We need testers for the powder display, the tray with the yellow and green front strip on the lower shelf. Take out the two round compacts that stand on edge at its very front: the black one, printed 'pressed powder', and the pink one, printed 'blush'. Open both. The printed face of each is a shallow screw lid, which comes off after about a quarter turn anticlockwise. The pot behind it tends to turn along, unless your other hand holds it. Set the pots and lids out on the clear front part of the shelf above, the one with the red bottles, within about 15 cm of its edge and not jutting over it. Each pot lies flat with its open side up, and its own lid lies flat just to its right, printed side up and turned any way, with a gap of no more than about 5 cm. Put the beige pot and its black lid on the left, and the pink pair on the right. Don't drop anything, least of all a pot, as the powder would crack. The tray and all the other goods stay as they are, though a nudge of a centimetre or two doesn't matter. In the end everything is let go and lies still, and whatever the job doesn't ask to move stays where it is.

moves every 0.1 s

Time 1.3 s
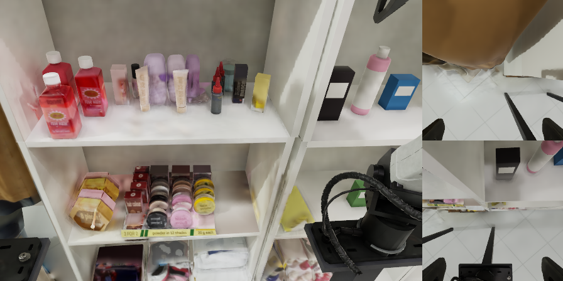C537 R577528370493589544600504508094 L369529368495589546600501510094

R488509499501500499495 L508503494501502500495
R476517498502499499495 L516507488503503500495
R467523497503500499494 L523509483504505500494
R481512500505504498494 L520499488506505502494
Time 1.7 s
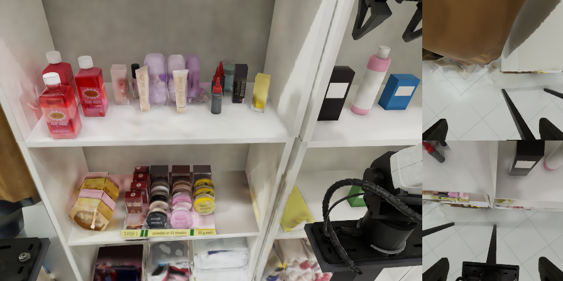C537 R569534368489590541599504516088 L372534365497590543600498509088

R484511504507507498494 L520495490509506502494
R482515507507508498494 L521499490509507501494
R473521505507506498494 L526504486509508499500
R484512506507508499494 L520500491508507500500
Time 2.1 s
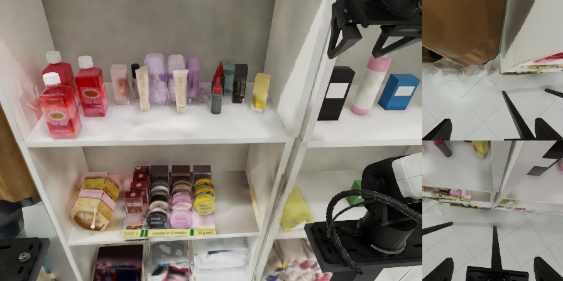C537 R558542367490590542598501521078 L378536359498588547600500505080

R485510508508510499495 L521499493509507500500
R482512509509511499500 L523501493509508500500
R473518505508507499500 L528505488509508499500
R483511507508508500500 L522500492508507499500
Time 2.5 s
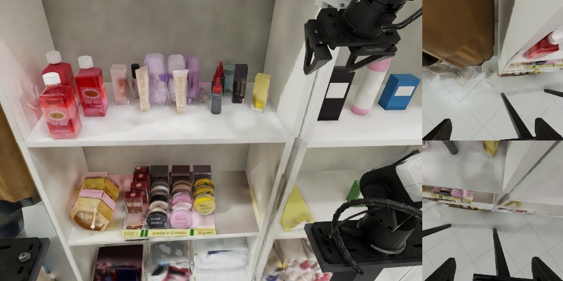C537 R550549366492589545598498521074 L384538355500586551600500501080

R484510509509510500500 L523500494509508499500
R479513510509509500500 L526504495509508498500
R471521507508506499500 L532509492508509497500
R480514508507507500500 L525502495508507499500
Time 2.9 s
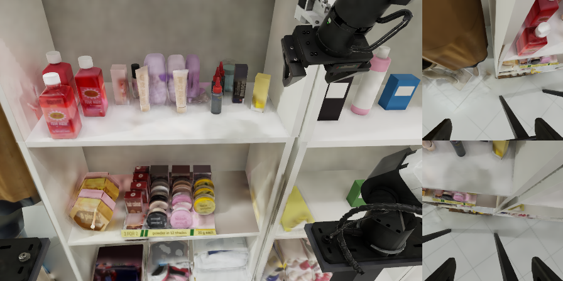C537 R543553365492587549598497520074 L390541352503584554600499497080

R480514509508508500500 L525501498509507499500
R476515509508507500500 L527505498508507497500
R469519506509505500500 L532510497508508496500
R478514507507506500500 L525504499508507497500
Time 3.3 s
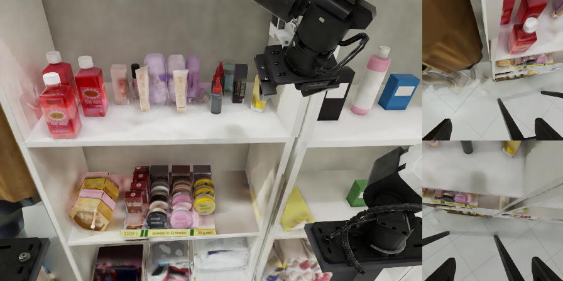C537 R533562365495586550598494520074 L397545349506582557600498493080

R478513508508506501500 L527504501509508498500
R475513507509505501500 L529505502509508497500
R468520505508504500500 L535509501509509496500
R478516505507504499500 L526504502508507496500
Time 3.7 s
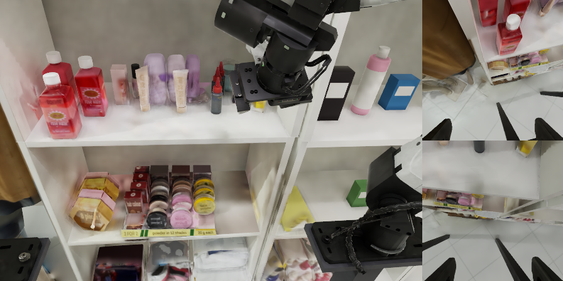C537 R524568365496585553598492520074 L404548348510579561599499486080

R478515507508505500500 L526504503508505495500
R475516506509504501500 L527506504508505495500
R469523505509503499500 L533510503507506494500
R479517505507503499500 L524504503507503494500
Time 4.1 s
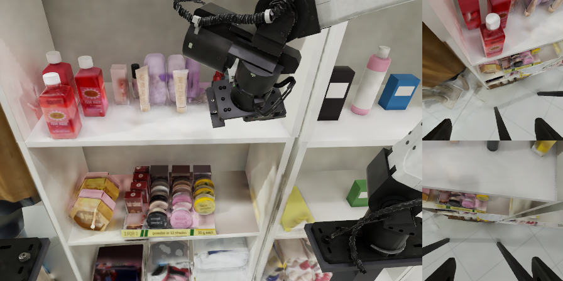C537 R515575364497583555598490520074 L413552348516576563598498478080

R479517506508503500500 L522504504507502495500
R478518506509503501500 L523507505506502494500
R472526505509501499500 L529511504506503494500
R480520505508502499500 L518506504505500496500
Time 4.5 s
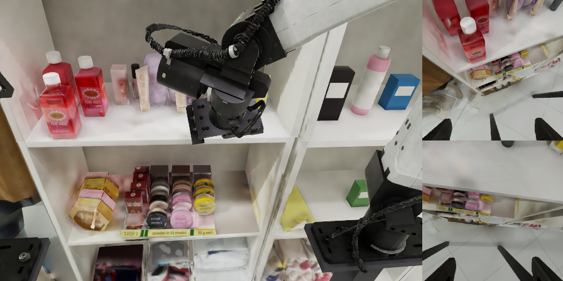C537 R507583364498582558597488520074 L422555347524573565595495471080

R481519506508502499500 L515505505506498496500
R480521507509502500500 L515507507506497496500
R475528506510501499500 L522511506506499496500
R480519506509501500500 L513505507505497497500
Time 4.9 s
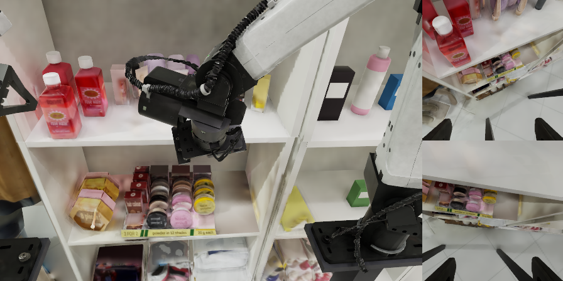C537 R501593364500580560597484521074 L430560347530570564593493464080

R480518507510501501500 L510503509506494497500
R478519508511501501500 L511504511507494496500
R476528507511500500500 L520508509508498496500
R480519506509500500500 L511503510507495496500
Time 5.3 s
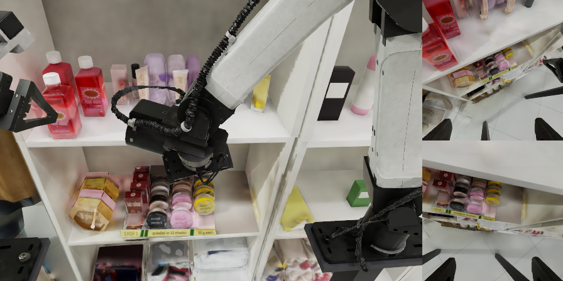C537 R497604364501577563596481522074 L436565346535569563591491460080

R479517508510500502500 L510500512508493495500
R477519509511500502500 L513500514509493495500
R476529509511500500500 L521505511510497494500
R483522507510500499500 L513500511509495495500
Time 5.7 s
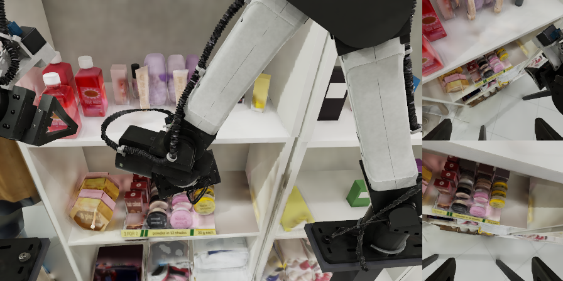C537 R492613365501575567595479522074 L443569347538567564589491456080

R483521507510500500500 L512498514509493494500
R480521508511499501500 L516497515510494493500
R478530507511499500500 L523503512509498493500
R486523506510499499500 L516501511507497494500
